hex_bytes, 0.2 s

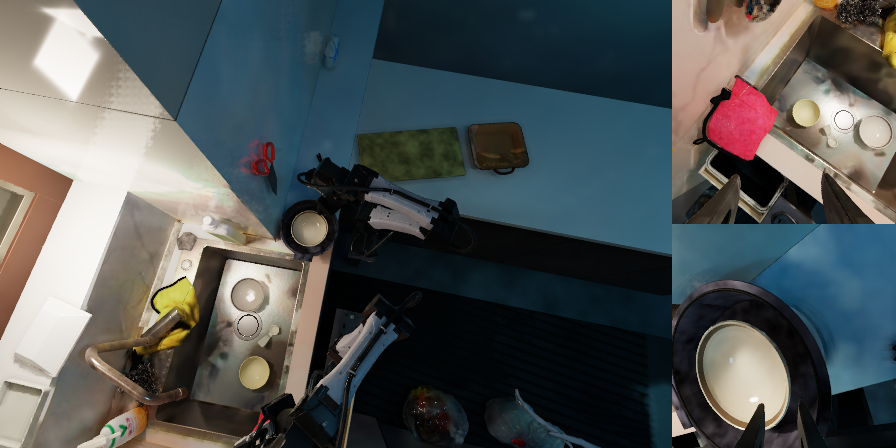R -43 975 316, -44 89 -9, 60 37 71, 21. L -147 829 -248, -53 82 -23, -41 -1 91, 57. Camera 1088, 0 96 27, 100 0 0

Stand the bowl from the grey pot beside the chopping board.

7E680688A800800800C968008057FF8007FB8165E8
